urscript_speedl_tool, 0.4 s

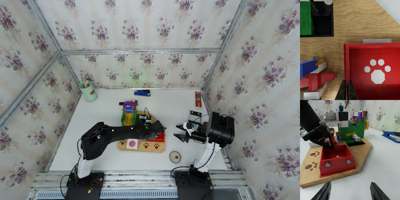R 182 810 405, -93 13 35, 36 1 93, 61. L -13 839 393, 2 90 43, 100 0 -6, 4. Camera 887, 0 77 64, 100 0 0

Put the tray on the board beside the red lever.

speedl(in_tool([0.000, 0.002, 0.000, 0.00, 0.00, 0.00]), a=5) # right
rq_move(81) # right
speedl(in_tool([-0.002, -0.002, 0.009, 0.01, 0.13, -0.02]), a=5) # left
rq_move(255) # left
